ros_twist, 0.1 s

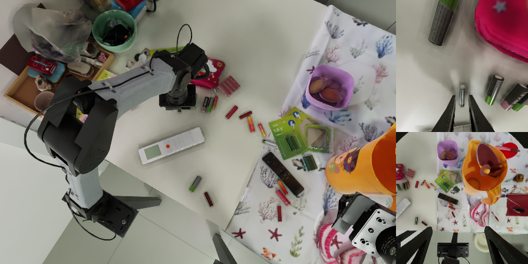R 276 -275 303, 45 1 -89, 1 -100 -1, 92. L 371 184 16, 3 3 -100, 50 -87 -1, 24. Camera 155 -8 758, 22 13 -97, 49 -87 0

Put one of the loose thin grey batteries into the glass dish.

right_twist: {linear: {x: 0.000, y: 0.000, z: 0.000}, angular: {x: 0.00, y: 0.00, z: 0.00}}
right_gripper: {position: 0.092}
left_twist: {linear: {x: 0.005, y: 0.008, z: -0.001}, angular: {x: 0.00, y: 0.00, z: 0.00}}
left_gripper: {position: 0.024}
